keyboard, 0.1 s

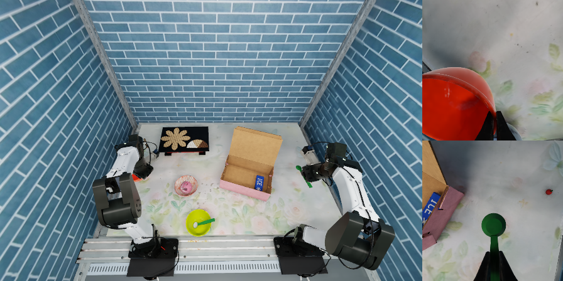R 438 725 412, -10 90 43, 97 -1 24, 11. L -325 783 429, -13 99 8, 85 16 -51, 5. Camera 889, 1 77 64, 100 -1 0

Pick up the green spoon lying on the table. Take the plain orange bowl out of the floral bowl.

R> r2 s3 x11 L> x5
